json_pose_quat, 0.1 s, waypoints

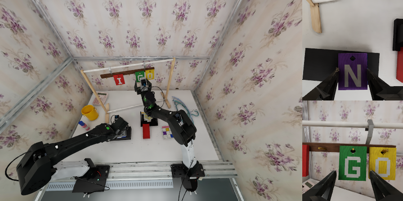R 513 0 337, 91 25 33, 26 -97 4, 75. L 242 163 80, 45 8 -89, 13 -99 -2, 63. Camera -56 -60 791, 64 -2 -77, -2 -100 1
{"right": {"position": [0.513, 0.000, 0.337], "rotation": [0.095, -0.571, -0.090, -0.811], "gripper": 0.075}, "left": {"position": [0.242, 0.163, 0.080], "rotation": [0.025, -0.970, -0.061, -0.233], "gripper": 0.063}}

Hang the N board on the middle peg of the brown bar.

{"right": {"position": [0.459, -0.027, 0.366], "rotation": [0.085, -0.561, -0.120, -0.815], "gripper": 0.080}, "left": {"position": [0.250, 0.157, 0.136], "rotation": [0.017, -0.960, -0.051, -0.276], "gripper": 0.052}}
